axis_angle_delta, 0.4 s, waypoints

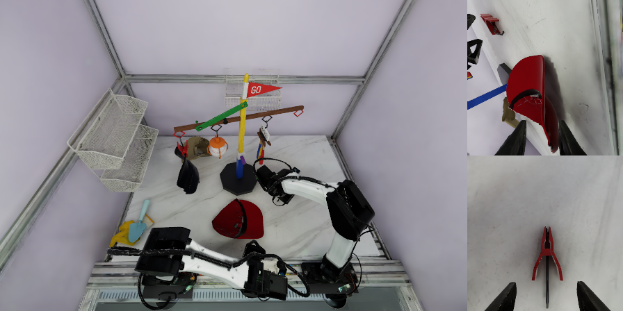R 324 -175 72, 41 -42 -81, -72 -69 -1, 61. L 72 -8 99, 72 -15 -67, -62 29 -73, 34. Camera -130 74 885, 64 -2 -77, -1 -100 1

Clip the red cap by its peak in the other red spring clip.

right position: 1.0 -0.3 -3.3; rotation: 0.71 -0.66 -0.25 1.5; gripper: 6.2
left position: 3.0 -0.9 -3.1; rotation: -0.80 -0.03 -0.60 2.2; gripper: 3.4
